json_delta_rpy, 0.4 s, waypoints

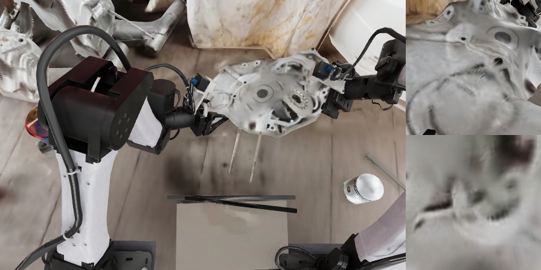R 443 -287 74, 40 50 -77, 91 -34 25, 92. L 386 -13 59, 35 -87 -35, -80 -47 37, 58. Camera 62 27 684, 37 0 -93, 1 -100 0

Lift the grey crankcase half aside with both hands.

{"right": {"position": {"x": -4.5, "y": 22.5, "z": 28.4}, "rotation": {"roll": 6.3, "pitch": -3.7, "yaw": 3.0}}, "left": {"position": {"x": -6.5, "y": -15.1, "z": 32.4}, "rotation": {"roll": -3.1, "pitch": -3.8, "yaw": -5.7}, "grip": 0.62}}
